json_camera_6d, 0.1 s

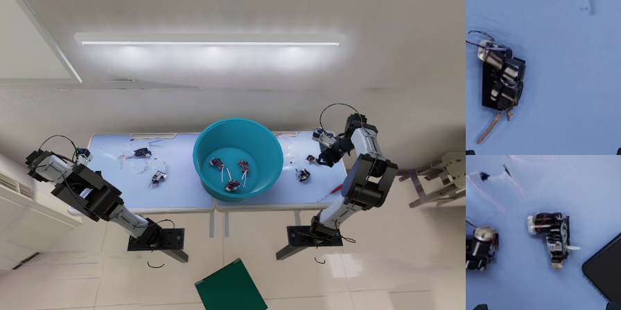R 394 6 1031, -22 33 92, 68 -63 39, 78. L -559 107 948, 3 27 96, 100 1 -4, 92. Camera 991, 2 -49 -87
{"right": {"position": [0.394, 0.006, 1.031], "rotation": [-0.704, -0.706, 0.085, 0.676, -0.627, 0.387], "gripper": 0.078}, "left": {"position": [-0.559, 0.107, 0.948], "rotation": [0.019, -0.964, 0.265, 0.999, 0.010, -0.036], "gripper": 0.092}}

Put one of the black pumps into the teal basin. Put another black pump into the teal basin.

{"right": {"position": [0.396, 0.007, 1.036], "rotation": [-0.712, -0.697, 0.080, 0.666, -0.636, 0.390], "gripper": 0.077}, "left": {"position": [-0.574, 0.108, 0.949], "rotation": [0.042, -0.967, 0.249, 0.999, 0.039, -0.018], "gripper": 0.092}}
